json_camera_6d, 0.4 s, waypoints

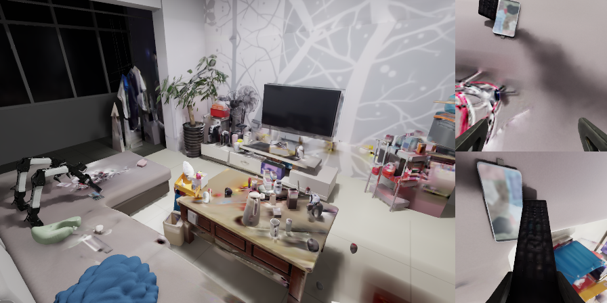R -1391 321 2259, 37 68 64, 48 -72 50, 45. L -1723 296 2365, 63 77 -5, -49 34 -80, 93. Camera 1366, 0 -92 -40
{"right": {"position": [-1.391, 0.321, 2.259], "rotation": [-0.799, -0.121, 0.589, 0.478, -0.723, 0.499], "gripper": 0.045}, "left": {"position": [-1.723, 0.296, 2.365], "rotation": [0.603, -0.533, -0.594, -0.489, 0.342, -0.803], "gripper": 0.093}}

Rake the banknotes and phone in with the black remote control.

{"right": {"position": [-1.434, 0.378, 2.212], "rotation": [-0.803, -0.095, 0.588, 0.511, -0.617, 0.599], "gripper": 0.000}, "left": {"position": [-1.723, 0.295, 2.365], "rotation": [0.603, -0.533, -0.594, -0.489, 0.341, -0.803], "gripper": 0.094}}
